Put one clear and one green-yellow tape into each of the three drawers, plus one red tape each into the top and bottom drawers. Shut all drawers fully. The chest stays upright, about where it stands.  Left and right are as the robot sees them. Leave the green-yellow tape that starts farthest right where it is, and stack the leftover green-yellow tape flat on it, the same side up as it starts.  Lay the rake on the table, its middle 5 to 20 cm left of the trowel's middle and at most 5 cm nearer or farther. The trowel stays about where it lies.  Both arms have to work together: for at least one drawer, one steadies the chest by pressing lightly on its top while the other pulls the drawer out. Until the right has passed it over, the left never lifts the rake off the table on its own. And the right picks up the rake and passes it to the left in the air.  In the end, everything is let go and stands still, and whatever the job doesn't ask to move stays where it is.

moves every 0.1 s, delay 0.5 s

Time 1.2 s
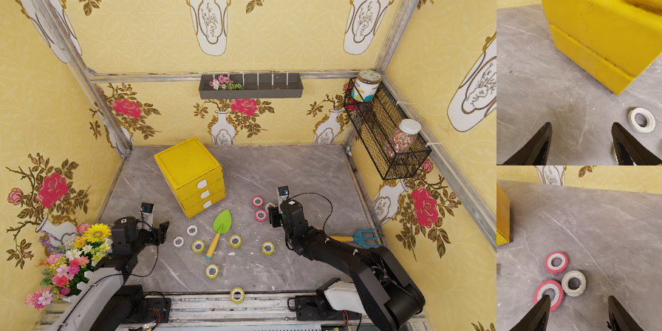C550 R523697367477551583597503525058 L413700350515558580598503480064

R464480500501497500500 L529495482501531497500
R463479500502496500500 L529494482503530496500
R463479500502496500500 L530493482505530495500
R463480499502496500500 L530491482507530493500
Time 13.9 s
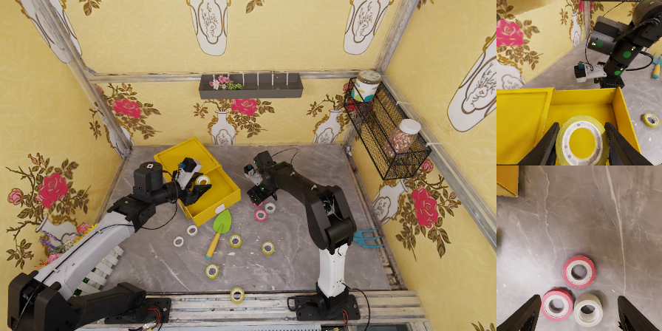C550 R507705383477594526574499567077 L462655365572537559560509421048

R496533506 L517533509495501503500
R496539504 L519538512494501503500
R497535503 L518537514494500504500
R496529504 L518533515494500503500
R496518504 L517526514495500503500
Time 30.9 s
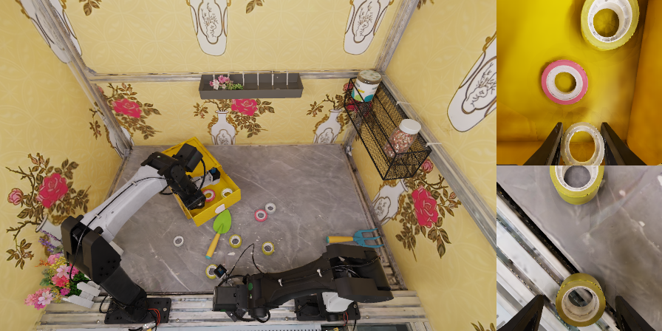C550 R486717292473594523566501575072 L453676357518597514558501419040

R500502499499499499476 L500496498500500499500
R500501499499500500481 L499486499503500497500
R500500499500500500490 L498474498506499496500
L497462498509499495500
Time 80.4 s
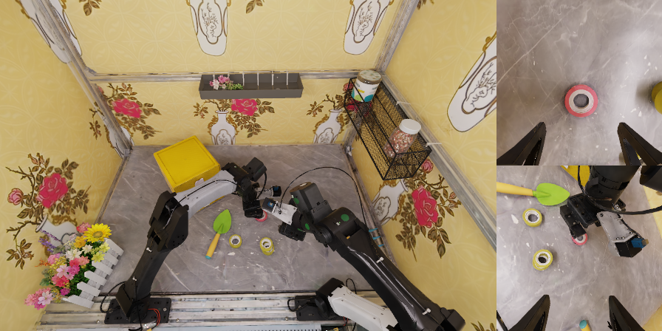C550 R525668338467580550540464584059 L507705367534594502508499400078

L506539502
L506531504
L505518504
L504509504
L502505503
L500505502
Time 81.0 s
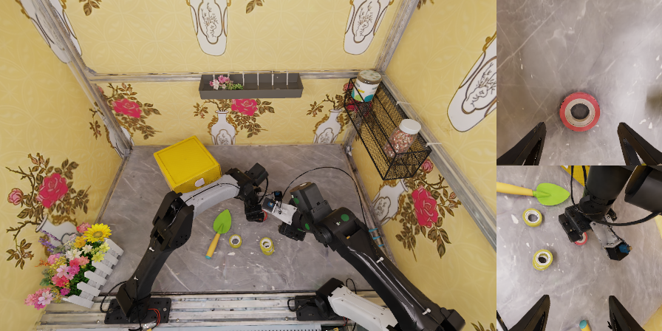C550 R525668338467580550540464584059 L508714367534594501507498400078

L499506501
L499506501
L499505500500499501490
L499504500500499501490
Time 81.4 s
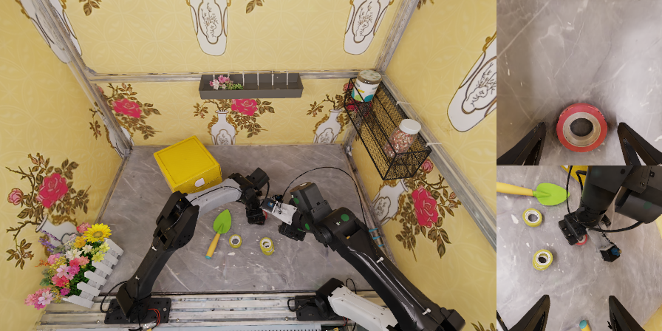C550 R525668338467580550540464584059 L510719367535594502506499400078

L499504500500499501475
L499503500500499501481
L499502501500499501490
L499501501
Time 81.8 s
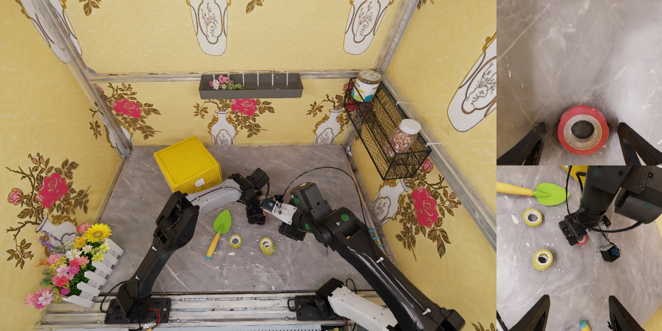C550 R525668338467580550540464584059 L510720368535594502506500400076

R488505500502502503500 L497495500
R475511500503504506500 L496488500
R465516500504506508500 L493475500500500501506
R464518503504510510500 L491462499
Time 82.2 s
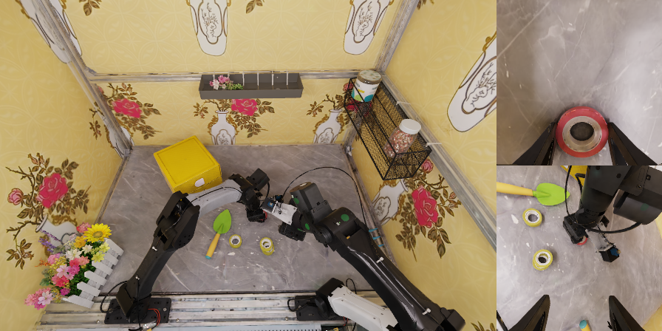C550 R525668338467580550540464584059 L510720368535594502507500400054

R468514508504512510500 L485449500503501501500
R471511510505513510500 L481439502507502500500
R474509510505512510500 L477432502509503499500
R474509508505511510500 L474428505511504499500
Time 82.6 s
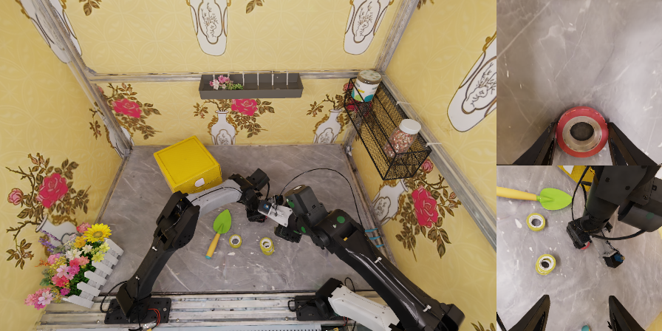C550 R520669336465579550539464585059 L510720367535594502507499400053

R475509508504510510500 L469431506510504500500
R474510507504509510500 L466439505509504502500
R474510507504509510500 L465443504509505503500
R474511507504509510500 L465440503510505503500
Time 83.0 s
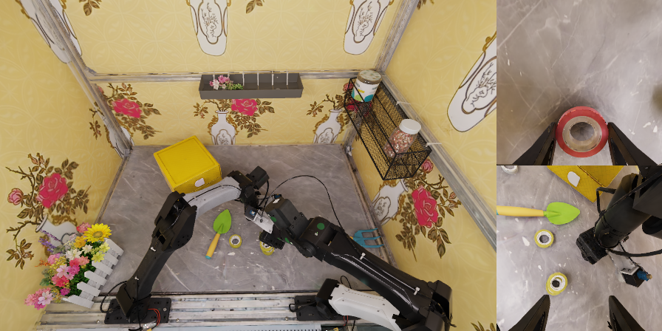C550 R509675336462576553545465582059 L507714366531595501507499400053

R474510507504509510500 L466435503511505502500
R475510509504508510500 L466432502512505501500
R475510509505508510500 L466432501512505501500
R476511510505508511500 L465435499511505502500
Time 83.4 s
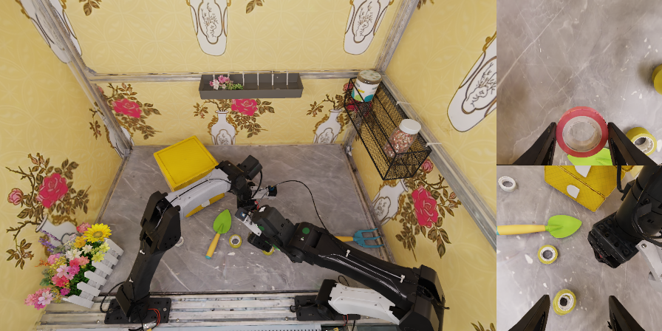C550 R501678336461572557552467578059 L500700367530595507505506400053

R476512512504508511500 L464437498510505503500
R477512515504508512500 L461440497509505504500
R477510516504507512500 L460443495509505504500
R475512518504507513500 L456449492509505504500
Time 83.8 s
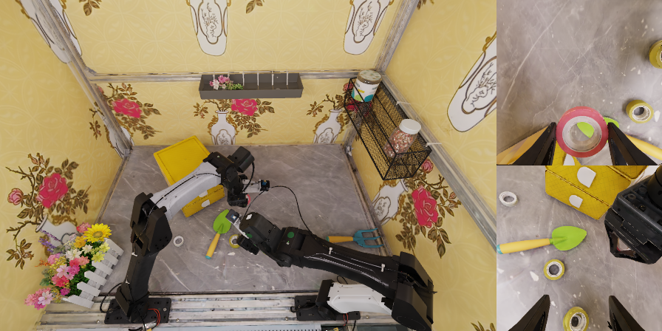C550 R493682337459568560558469575059 L492688368526596512501513401053

R472514521504507514500 L453453489509506504500
R471516525504507515500 L451459487508506504500
R471515527504508515500 L449467486507506505500
R472513529504508516500 L450477485506506507500
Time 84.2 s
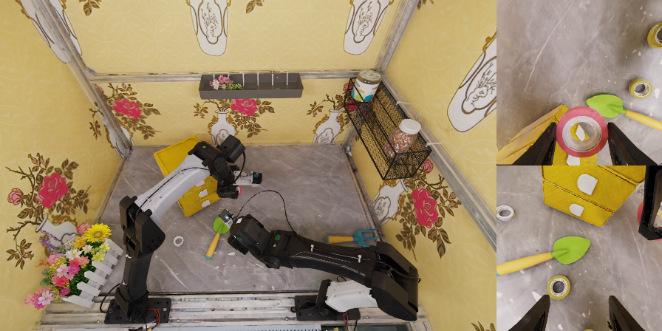C550 R487687339458565563563471572059 L485676369524595518497519402053

R472509532504508517500 L450482484506507508500
R471504535504508519500 L451486483505507509500
R469500536505507520500 L452487483505507510500
R469499536505506520500 L453490483505507511500
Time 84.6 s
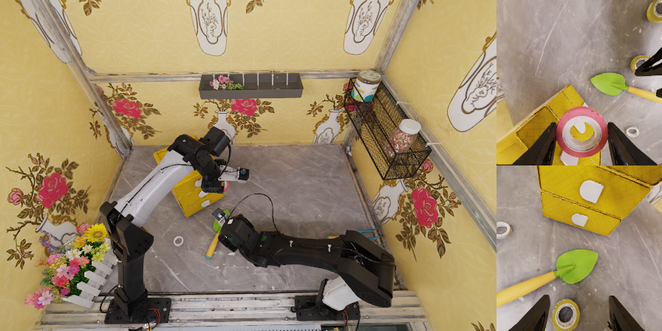C550 R478693344455561566568476569059 L474666368521595523493525403053

R470502534504505520500 L453494481504508512500
R471503534503504519500 L456500478503508512500
R472504534503504519500 L460504477503508512500
R479498524503503516500 L466509479503510510500
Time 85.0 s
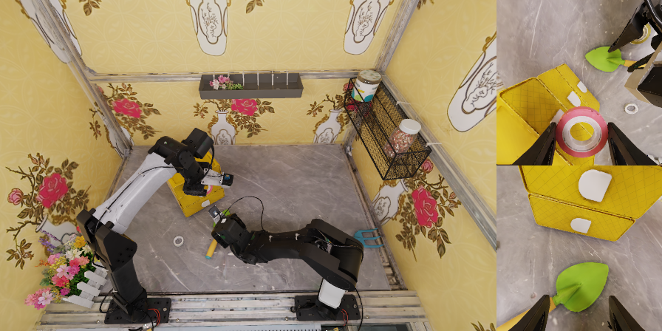C550 R470703352454556569575482564059 L459664364513596524486525404053

R487494514502502512500 L470513484504511509500
R494491506502501509500 L470515488505512509500
R496491504502501507500 L470515491506514509500
R497493504501501505500 L471511494505514507500
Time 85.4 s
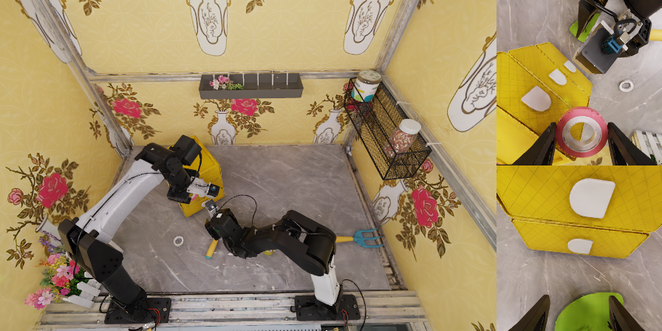C550 R461708362451549572580491560059 L446668358502597522478522405053

R498495504501501504500 L473507497505512506500
R499497503501500503500 L476503499504511505500
R500498502 L484498500504508503500
L486496499503507502500
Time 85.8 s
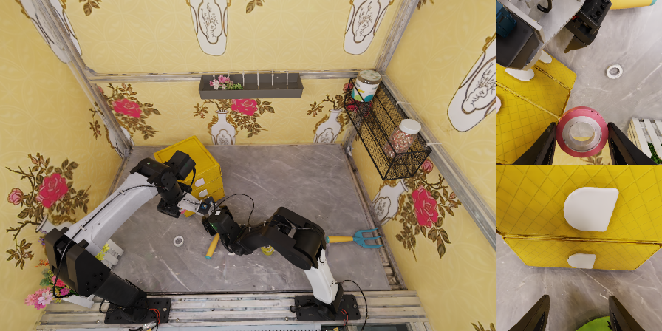C550 R457708366449544574581497558059 L437677351493598519466516407053

R501503500 L487495499503506502500
R501504499 L485496497502505502500
R502505499 L486496496502505502500
R502504499 L487495496502505501500
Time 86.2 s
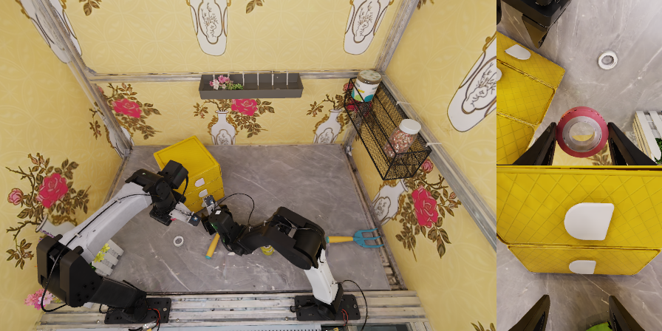C550 R457706366447541574581500558059 L430683349488597520457513411053

R502503499 L488495496502504501500
R502502499 L488494497502504501500
R502502499 L489494497501504501500
R501502499 L491493497502503501500
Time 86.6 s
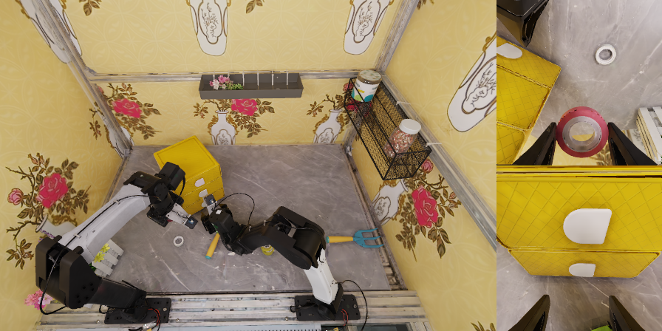C550 R456706367447540574581500558059 L427685349487597520452511413053

R501502499 L493492496502502500500
R501502499 L495492496
R502502499 L495491496
R501502499 L495490496
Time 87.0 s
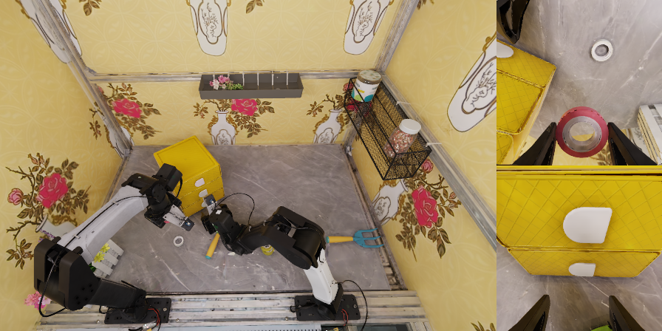C550 R456706367447540574581500558059 L425687348486597519450510414053

L495490496
L496492496
L497496497
L498499497
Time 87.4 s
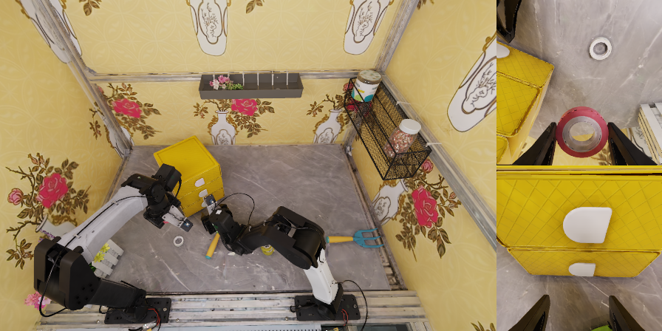C550 R457706367447540574581500558059 L424687348486597519449509415053

L499501498
hold
hold
hold
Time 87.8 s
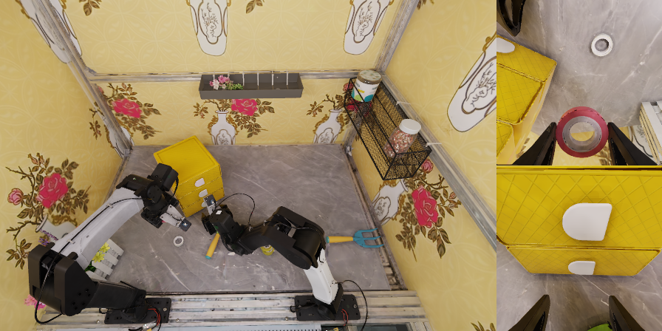C550 R457707367447541574581500558059 L423685348487597522449512415053

hold
R495507509501501501500
R489513518503501502500
R485514525503501503500
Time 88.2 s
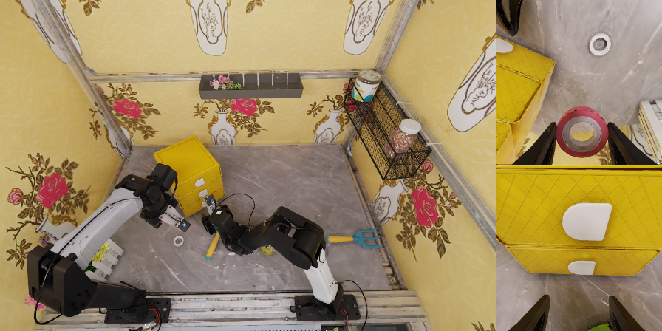C550 R457707367447541574581500558059 L423685348487597522448512415053

R483505528504501504500
R482492524505500505500
R481485521506500506500
R485487514505499504500
R491491508503499503500
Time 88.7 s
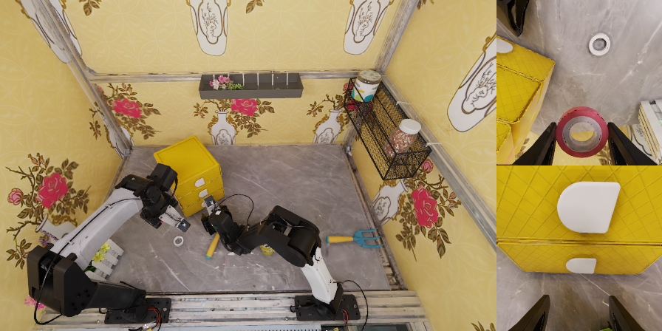C550 R456712369448542574582499558059 L423685348487597521448512415053

R495493505502499502500
R495492505502499502500
R495492504502499502500
R495492504502499502500
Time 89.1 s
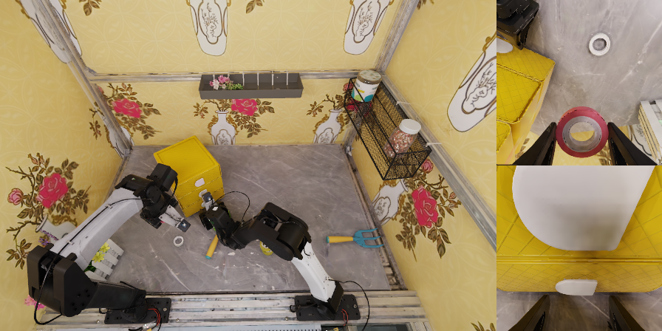C550 R452714375449540576583500556059 L423685348487597521448512415053

R496493504502500502473
R497496503502500501473
R498498502501500501485
R499498501501500501495
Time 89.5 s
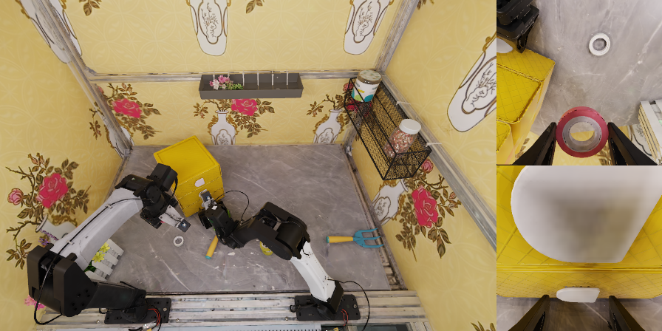C550 R451714376448539576582500557059 L423685348487597521448512415053

R503499495499500500495
R508499488498500499495
R515500478495500497505
R522500468493500495500
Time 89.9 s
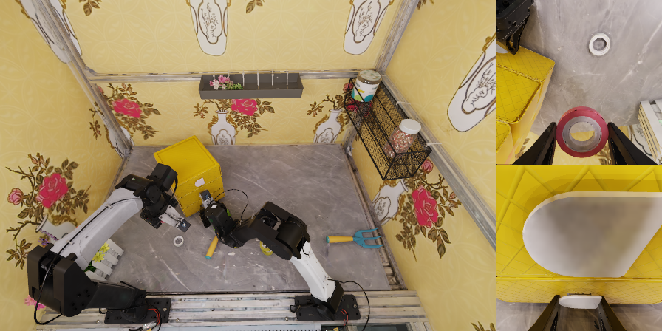C550 R450713377447538576582500557037 L423685348487597521448512415053

R525500466492501494500
R524500467491501494500
R520500472492502495500
R518500475493502495500
R514500482495502496500
R510500486496501497500
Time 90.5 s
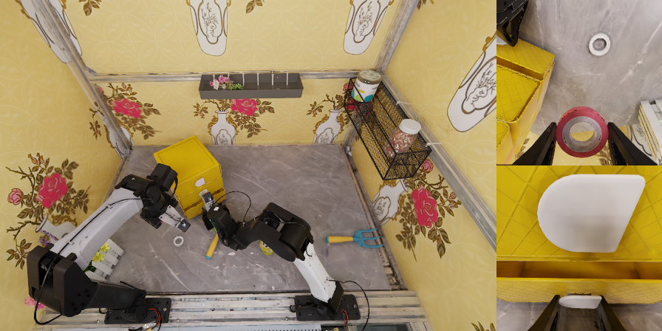C550 R453713374447540575582500558037 L423685348487597521448512415053

R508500489497501498500
R508500489497501498500
R508500489497501498500
R508500489497501498500
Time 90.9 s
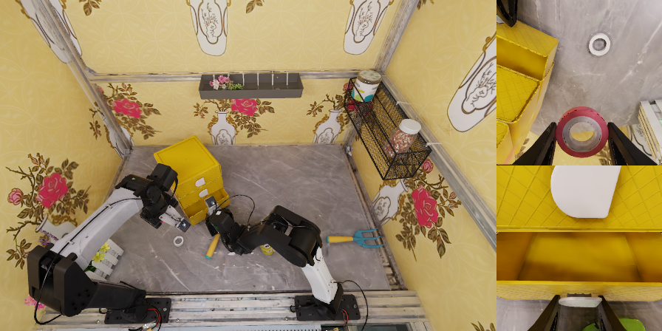C550 R458713367449546573582500558037 L423685348487597521448511415053

R507500491498501498500
R504499495
R502499498499501499522
R501500500500501500522
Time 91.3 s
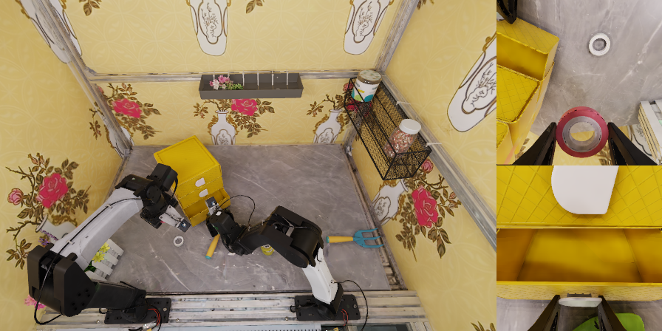C550 R459713366449547572582500558037 L423685348486597521448511415053

R500499501500501500514
R499498501
R501496497
R503494494
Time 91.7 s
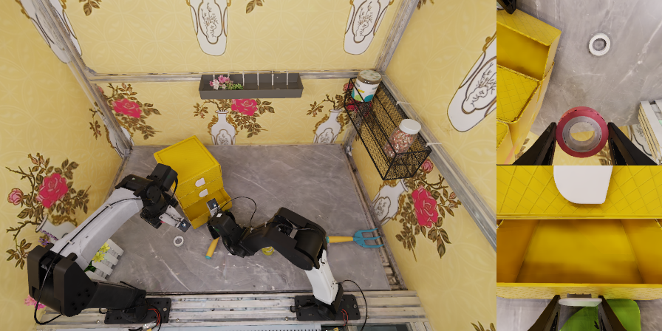C550 R461713363450550571582500557041 L423685348486597521448511415053

R505488491
R506484491
R515480494
R524480496
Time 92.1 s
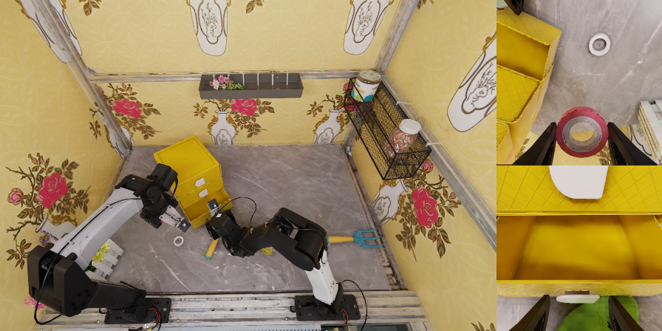C550 R461713363452551571583499556058 L423685348486597521448511415053

R533485501 L514502502500504502500
R537489506 L527504504501508503500
R538493510 L538505509500511504500
R538496510500497498500 L540503515501511504500
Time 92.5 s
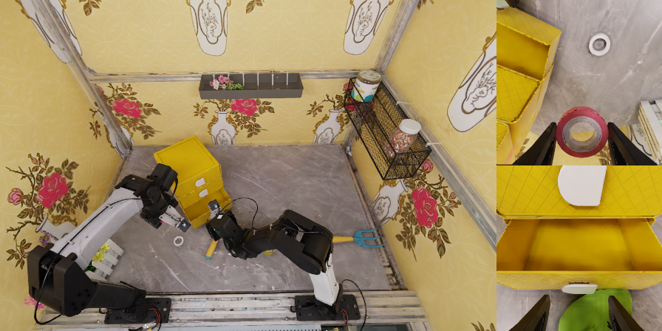C550 R463709360451550572583500556058 L423685348486597521448511415053

R535496509500496498500 L539500522502509503500
R534495508500495498500 L537501524502509503500
R532494509500495499500 L537501525501509502500
R532494508500494499500 L536501526501510502500
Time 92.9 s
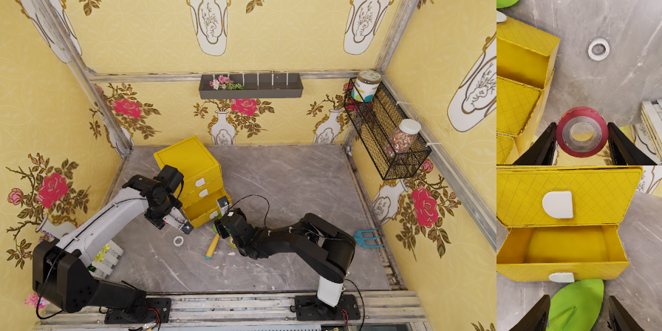C550 R473702360452549573584501554058 L427687347485597520442508419053

R532495508500494499500 L536502527500511503500
R533497507500494498500 L535503527499512503500
R532497506500494498500 L532505528498512503500
R531497506499493498500 L529506527497512504500
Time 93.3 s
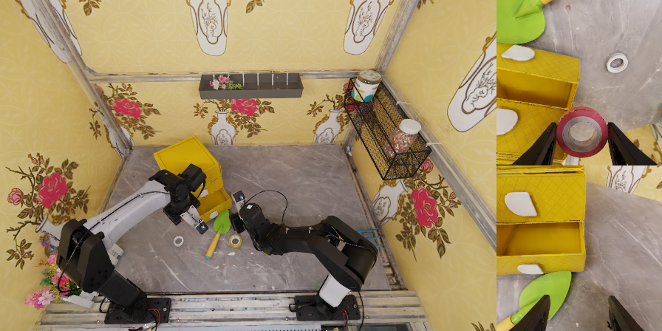C550 R486699364453549574585501553058 L440689353483597520432503427053

R531497506499493498500 L518503517498509503500
R531497505499493499500 L509500507498506502500
R531499504499493498500 L501498498499504502500
R531499504499493498500 L500496498
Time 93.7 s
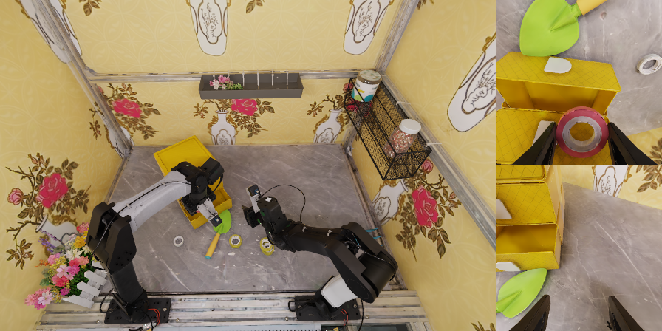C550 R499696368454548575585500552058 L452691362484596521425502434053

R518501501498493499500 L501496499
R516501500499492499500 L501496499
R514500500499492499500 L501496499
R517497503500493500500 L501497500
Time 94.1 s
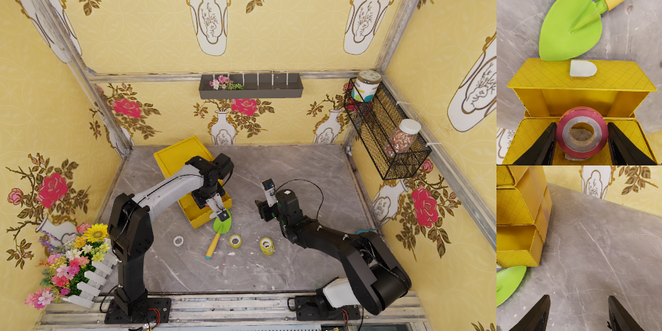C550 R510693372454548575585500552058 L458694368483596520420499440053

R511497502500494500500 L500497501
R506495502501494500500 L500498501
R504493503501494500500
R507492505502495500500
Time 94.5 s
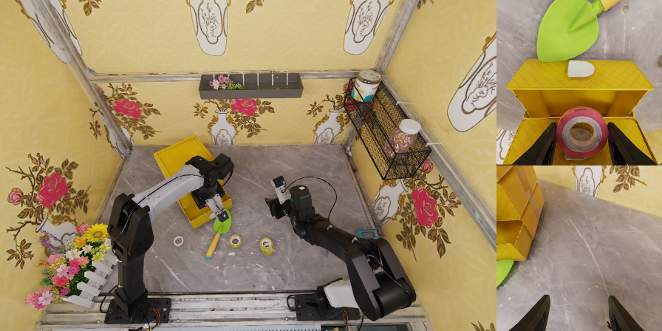C550 R520693374454549574585499553058 L457694368483596520419498441053

R507491506502496501500
R505490506502496501500
R504489506502495501500
R505488507503495501500
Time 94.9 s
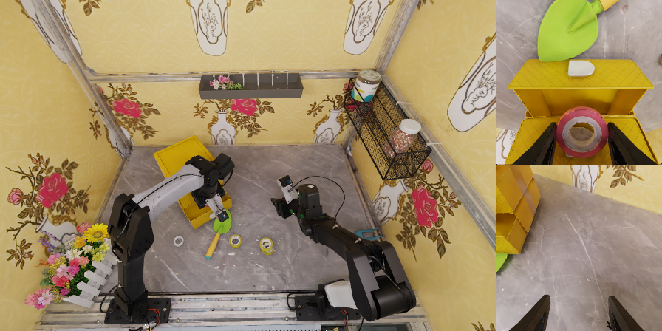C550 R525693374454551573584500554058 L458693368483596520419498442053

R504489506503496501500
R501491505503496501500
R498492504503496501500
R498492504503496501500
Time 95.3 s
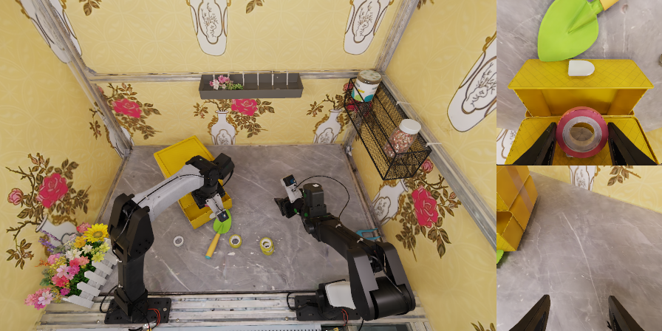C550 R529694375454552572584500554058 L458693368483596520419498442053

R498492504502496501500
R498492504503497501500
R498493504502497500500
R498496503
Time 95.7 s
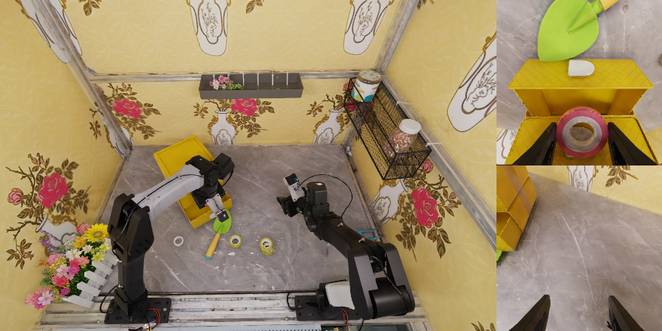C550 R531693375453551572584500554058 L458693368483596520419498442053

R499498502
hold
R501504499
R501504500
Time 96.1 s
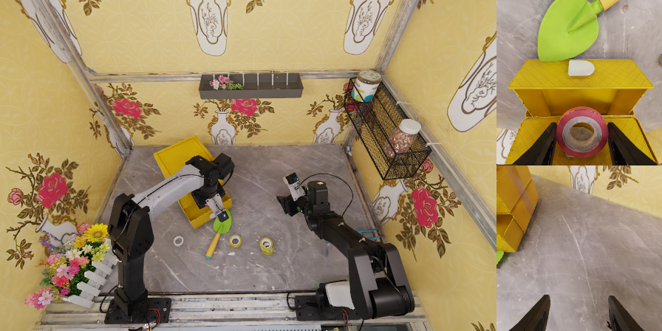C550 R530691376452550572583500556058 L458693368483596520419498442053

R501504500
R500504500
R500502500
hold
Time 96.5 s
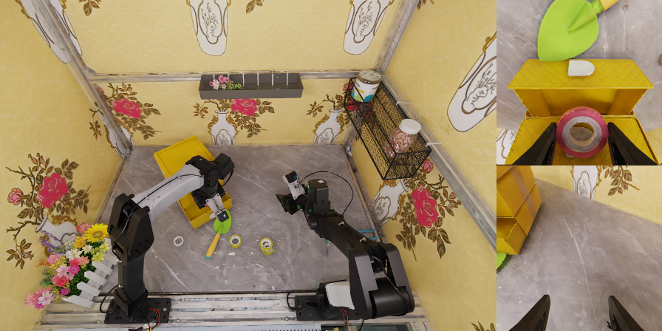C550 R530689377450548572582499558058 L458693368483596520419498442053

hold
hold
R508502493498498493500 L497512506
R516505487496496486500 L494523513500499501500
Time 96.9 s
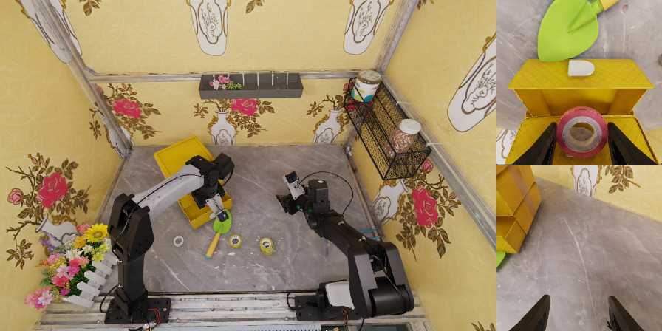C550 R530690376450549571582499558058 L458693368483596520419498442053

R523506482494493480500 L493536514
R525505478494491476500 L492544515
R525508475492489475492 L494548512
R525513471490489474492 L496547510
R527515470489488474500 L497540511
R527515469488487474500 L497534509
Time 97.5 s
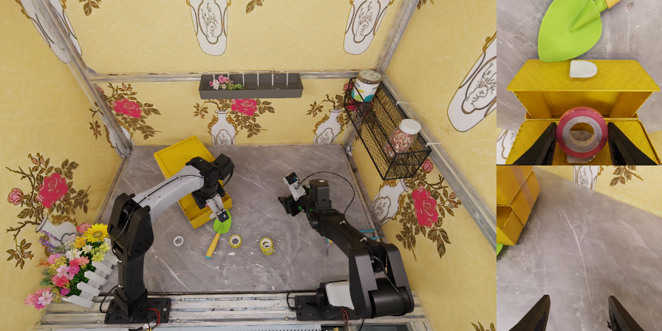C550 R533692375452555569580496559058 L457695369483596521419499441053

R528513469488486475500 L498526507
R527512469488485476500 L497521504
R527512468487485476500 L497517502498500503500
R527513468486484477500 L496517500498500503500
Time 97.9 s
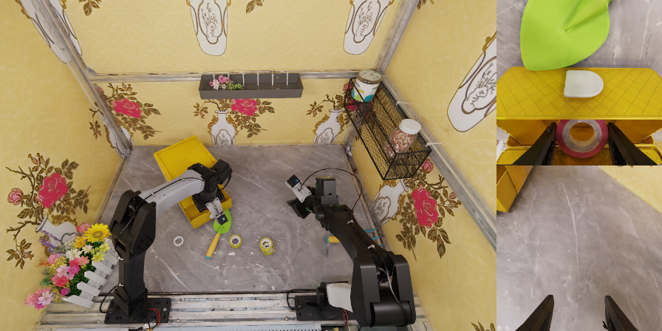C550 R540692370460568561572482567051 L455705371483596521419498441053

R527513468485484477500 L495517499497499503500
R528514467484484478500 L495517498497499503500
R527515466483483479500 L496514498497500503514
R528514466482483480500 L497509499498500502510
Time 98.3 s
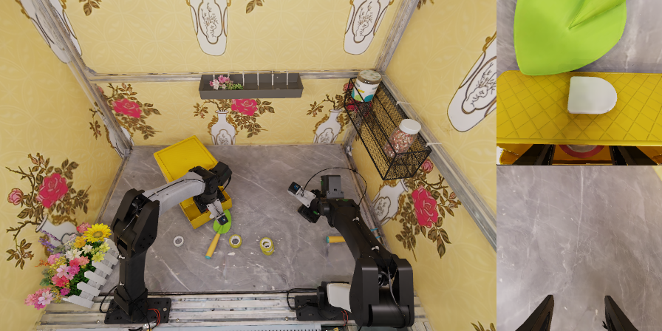C550 R548695364471581550558473577051 L456709373484596523419500441053

R528513467481483480500 L498503500499500501505
R528511467481482481500
R528510466481482481500 L501495499
R528510465480482482500 L502489498
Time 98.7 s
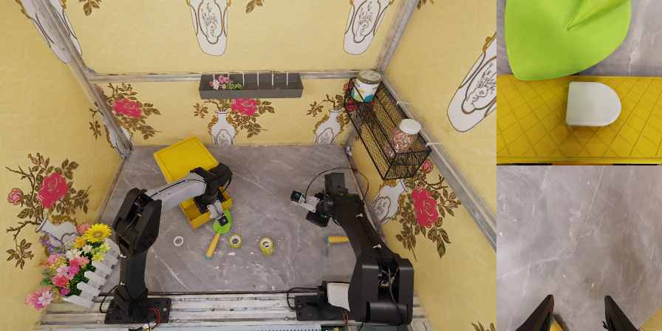C550 R556697358483591538540471587051 L455712373482596522419499441055

R528510465479482483500 L502479496
R528509465478482484500 L504469496
R521506472483487488500 L506458494
R513503478488491492500 L506449492
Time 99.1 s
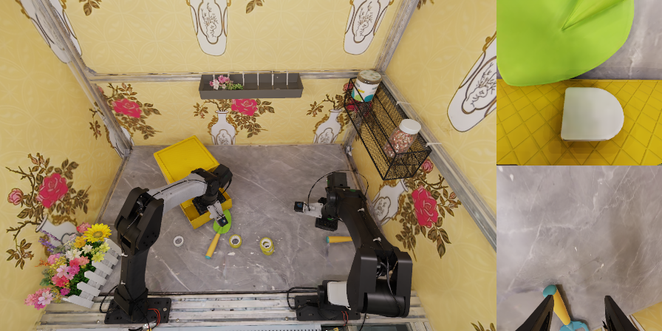C550 R564700352496597524521478595051 L455713373481596521419497441063

R506501484492495496500 L505455491
R503501486493497498500 L499460479501498498500
R502501487494498499500 L493466467501497497500
R502501488494499499500 L486471459501495496500
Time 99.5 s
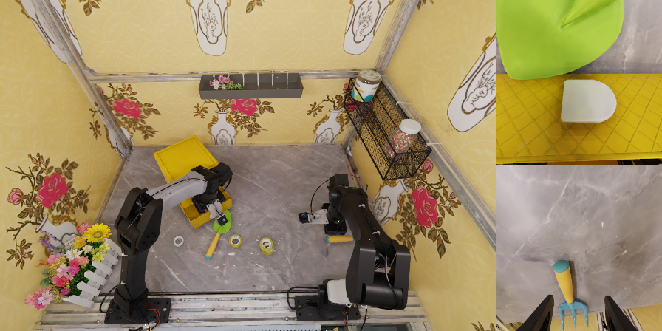C550 R570702346507599511505489599051 L454711373480596520419496441063

R501500490495500499500 L484477456500495495500
R501500493496500499500 L484484458500495494500
R500500496 L484491459500495494500
L486494461500495493500
